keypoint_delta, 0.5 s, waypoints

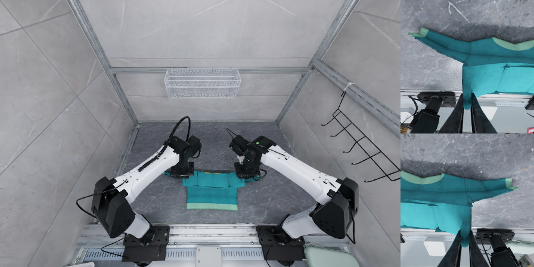R 206 640 263, 2 100 -3, 100 -1 5, 11. L -77 641 262, -2 100 -4, 100 2 2, 11. Camera 799, 0 77 64, 100 0 0

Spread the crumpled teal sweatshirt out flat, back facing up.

R502504477507500504484501502 L498504478492500505515501505
